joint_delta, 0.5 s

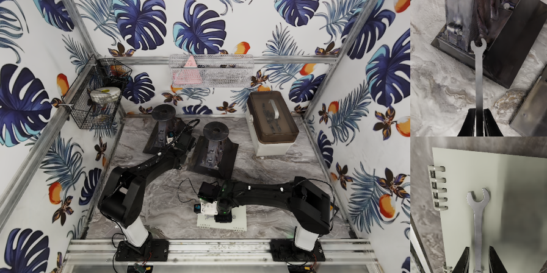R joints 67 104 67 -52 0 -23, 129 -9 34, 1 3 -100, 100 -1 1, 22. L joints -26 97 65 -34 -31 -38, 380 214 103, 55 31 -78, 36 -93 -11, 8. Camera -131 64 893, 63 0 -78, 0 -100 1

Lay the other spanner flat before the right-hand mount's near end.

R497510483523495497501 L504499499507515512492
